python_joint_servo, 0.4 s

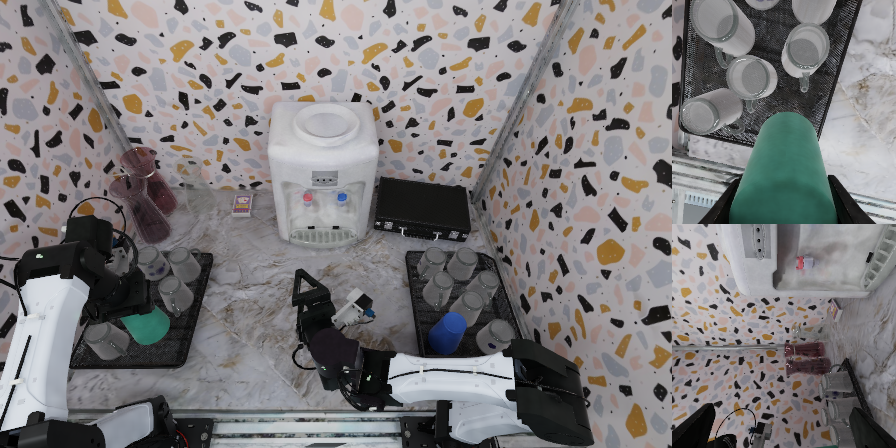R joints 77 75 39 30 55 96, 219 7 257, 93 35 -7, -6 -3 -100, 98. L joints 13 68 73 -81 -2 -2, 202 360 204, 23 7 -97, 27 -96 0, 62. Camera -127 -31 872, 65 -3 -76, -1 -100 4
right.servo_j([1.350, 1.313, 0.672, 0.518, 0.958, 1.681])
right.gripper.move(0.098)
left.servo_j([0.227, 1.186, 1.272, -1.420, -0.027, -0.039])
left.gripper.move(0.062)

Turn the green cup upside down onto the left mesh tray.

left.servo_j([0.238, 1.167, 1.165, -1.315, -0.019, -0.022])
left.gripper.move(0.045)
